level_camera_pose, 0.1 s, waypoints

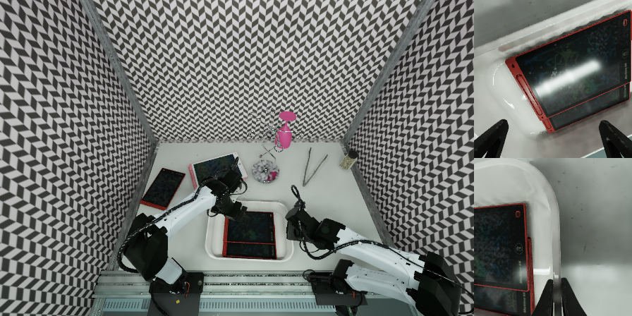R 216 837 288, -17 90 40, 98 20 -5, 8. L -26 790 334, 22 98 2, 90 -19 -40, 90. Camera 910, -1 78 63, 100 1 0
R554709322483590540598520495008 L494698334522598502590481460090

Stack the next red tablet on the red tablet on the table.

R552711319481592534598520502000 L490704328511599493589487456092
